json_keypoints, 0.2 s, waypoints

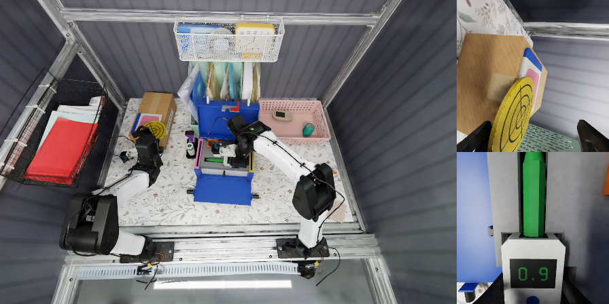R 339 -46 111, 4 24 -97, 99 -10 2, 50. L 448 334 147, 85 41 -34, 29 18 94, 92. Camera 1 1 850, 46 -2 -89, -3 -100 1
{"right": {"points": [334.1, -74.8, 227.1, 304.5, -42.9, 109.9, 374.0, -50.0, 111.3]}, "left": {"points": [346.2, 284.5, 187.2, 463.9, 343.9, 199.0, 431.8, 323.3, 94.0]}}

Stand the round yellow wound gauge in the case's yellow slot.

{"right": {"points": [333.9, -74.8, 227.2, 324.6, -45.0, 110.5, 353.5, -47.8, 111.1]}, "left": {"points": [354.2, 292.1, 178.3, 471.7, 350.8, 194.1, 440.5, 335.7, 87.9]}}
